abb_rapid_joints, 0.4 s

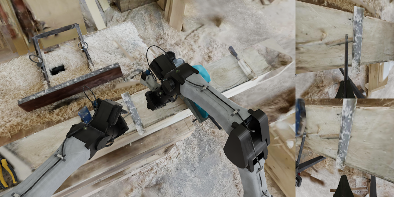R joints 32 130 117 -63 -24 8, 383 15 104, -3 46 -89, 46 -78 -42, 0. L joints -31 86 57 -34 -2 -56, 310 133 104, 42 -21 -88, 35 -86 37, 5. Camera 64 43 806, 45 -3 -89, -7 -100 0
T_ROB_R: MoveAbsJ [32.4,130.0,117.2,-63.0,-23.8,7.7], vmax, fine, tool0;
T_ROB_R: g_MoveTo 0.0;
T_ROB_L: MoveAbsJ [-30.8,85.7,57.5,-34.0,-2.4,-55.8], vmax, fine, tool0;
T_ROB_L: g_MoveTo 4.6;

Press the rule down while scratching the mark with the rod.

T_ROB_R: MoveAbsJ [30.8,122.6,111.0,-64.3,-24.1,5.5], vmax, fine, tool0;
T_ROB_L: MoveAbsJ [-31.1,88.5,52.2,-23.4,-16.9,-37.0], vmax, fine, tool0;
T_ROB_L: g_MoveTo 0.0;
